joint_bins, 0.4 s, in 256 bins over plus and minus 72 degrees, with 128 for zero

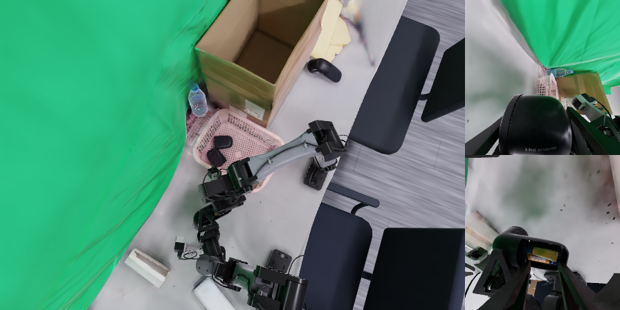R joints 47 104 87 -55 -10 86, 254 93 130, 7 35 -94, -60 -74 -32, 44. L joints 9 85 11 54 52 -61, 305 152 100, 70 -68 -23, 1 -31 95, 76. Camera 171 189 1200, 12 -25 -96, -90 -44 0

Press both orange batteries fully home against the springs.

128 131 131 129 127 128 122 125 127 125 131 125 127 97
